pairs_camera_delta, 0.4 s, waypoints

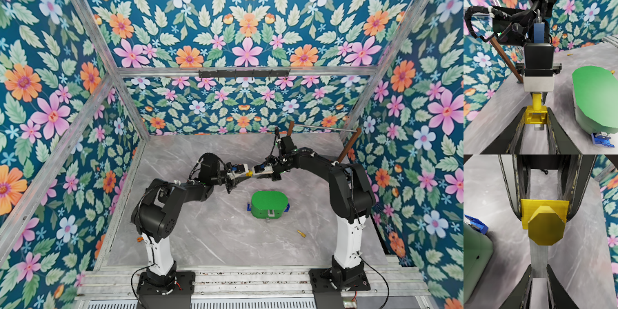R 121 94 945, -71 39 59, -24 -92 32, 19. L 67 82 880, 93 -8 35, 21 93 -32, 28. Camera 888, -1 -63 -78

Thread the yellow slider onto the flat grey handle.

R: position x=+0 y=+3 z=+0 rotation rx=-0.3 ry=+0.2 rz=+0.2 grip=-19 | L: position x=-14 y=+3 z=-13 rotation rx=-1.0 ry=-0.8 rz=+0.1 grip=-28
